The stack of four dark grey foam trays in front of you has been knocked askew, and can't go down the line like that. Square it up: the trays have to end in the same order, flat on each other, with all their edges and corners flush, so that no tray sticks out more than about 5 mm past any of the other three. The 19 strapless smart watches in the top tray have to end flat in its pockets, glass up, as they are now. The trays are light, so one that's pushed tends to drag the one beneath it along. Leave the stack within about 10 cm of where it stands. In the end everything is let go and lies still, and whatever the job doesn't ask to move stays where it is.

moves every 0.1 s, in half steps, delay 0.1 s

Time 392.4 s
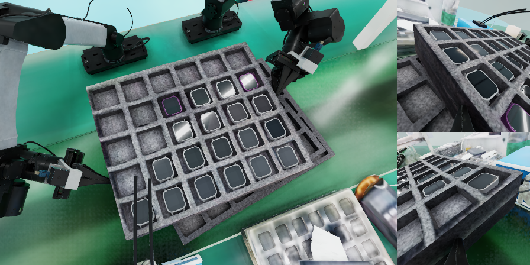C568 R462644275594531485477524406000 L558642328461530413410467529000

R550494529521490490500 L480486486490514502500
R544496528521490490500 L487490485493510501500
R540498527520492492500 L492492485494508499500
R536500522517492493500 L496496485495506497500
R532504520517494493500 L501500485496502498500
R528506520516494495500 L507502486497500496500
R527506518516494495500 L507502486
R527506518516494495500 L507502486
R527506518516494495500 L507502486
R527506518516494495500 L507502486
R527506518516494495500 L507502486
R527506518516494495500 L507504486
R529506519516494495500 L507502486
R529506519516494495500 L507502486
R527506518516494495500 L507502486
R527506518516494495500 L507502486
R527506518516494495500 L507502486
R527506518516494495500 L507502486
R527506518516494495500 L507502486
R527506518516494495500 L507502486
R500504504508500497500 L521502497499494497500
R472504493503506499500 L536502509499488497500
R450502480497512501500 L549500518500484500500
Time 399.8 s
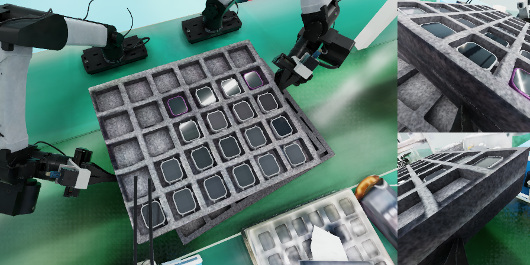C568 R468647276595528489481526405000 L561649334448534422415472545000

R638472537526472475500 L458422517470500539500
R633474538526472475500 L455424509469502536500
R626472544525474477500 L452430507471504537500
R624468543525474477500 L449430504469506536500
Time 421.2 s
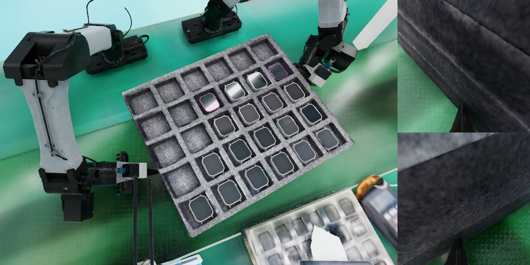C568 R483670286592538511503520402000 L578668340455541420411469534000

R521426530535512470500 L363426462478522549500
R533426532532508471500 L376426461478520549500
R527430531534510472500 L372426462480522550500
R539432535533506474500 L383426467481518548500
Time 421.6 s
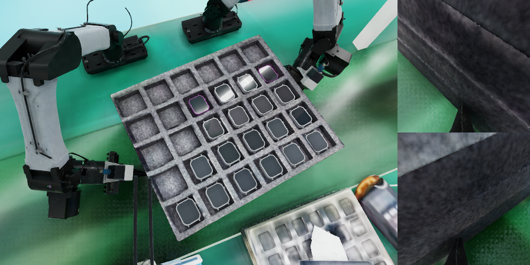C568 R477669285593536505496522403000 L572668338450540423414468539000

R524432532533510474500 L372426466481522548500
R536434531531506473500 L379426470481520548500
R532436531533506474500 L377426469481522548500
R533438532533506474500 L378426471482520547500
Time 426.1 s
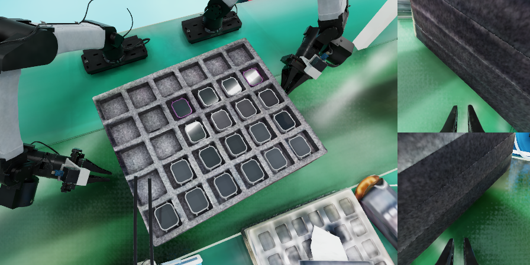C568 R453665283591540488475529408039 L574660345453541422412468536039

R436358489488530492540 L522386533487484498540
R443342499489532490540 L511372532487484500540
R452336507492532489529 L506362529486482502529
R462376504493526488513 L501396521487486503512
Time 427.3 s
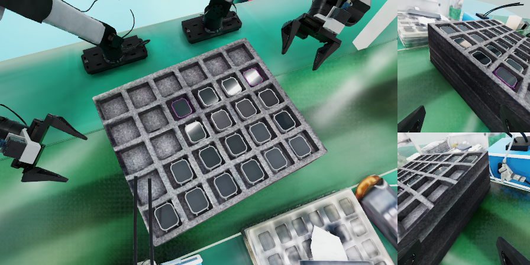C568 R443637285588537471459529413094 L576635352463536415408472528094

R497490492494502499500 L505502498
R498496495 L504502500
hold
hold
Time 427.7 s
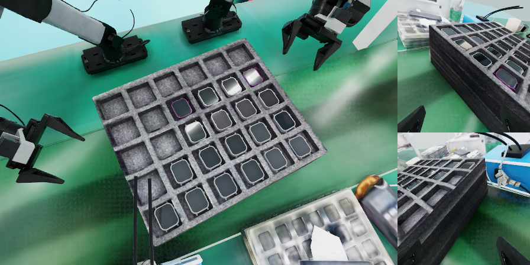C568 R443636284589535469459528413094 L576635351463535414408471528094

hold
hold
hold
hold
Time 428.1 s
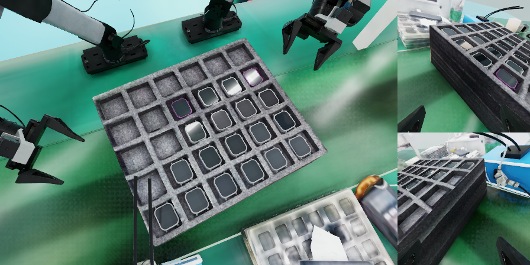C568 R443636284588535469459527413094 L576635351463535414408472528094

hold
hold
hold
hold
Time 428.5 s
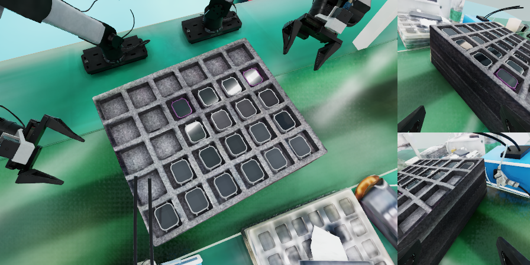C568 R443636284588535469459527413094 L576635351463535414408472528094

hold
hold
hold
hold
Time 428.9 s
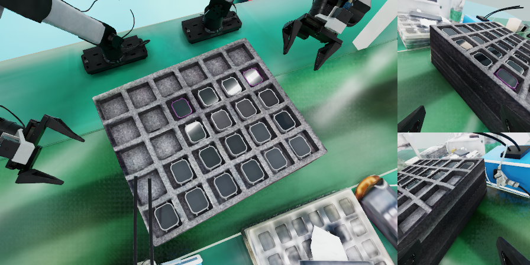C568 R443636284588535469459527413094 L576635351463535414408472528094

hold
hold
hold
hold
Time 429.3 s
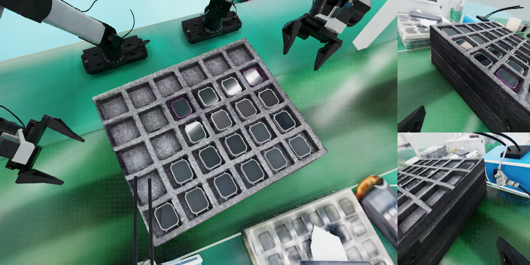C568 R443636284588535469459527413094 L576635351463535414408472528094

done
